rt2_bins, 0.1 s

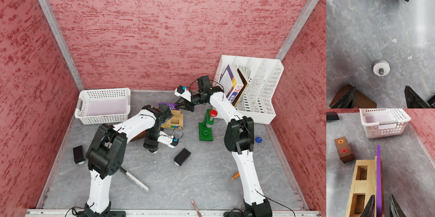R 535 -23 119, 11 83 -55, 99 -11 3, 24. L 321 97 67, 1 0 -100, -97 26 -1, 72. Camera -128 71 884, 64 -2 -77, 0 -100 2

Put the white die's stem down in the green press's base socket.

0 127 121 132 127 129 129 188 128 128 128 128 128 128 56
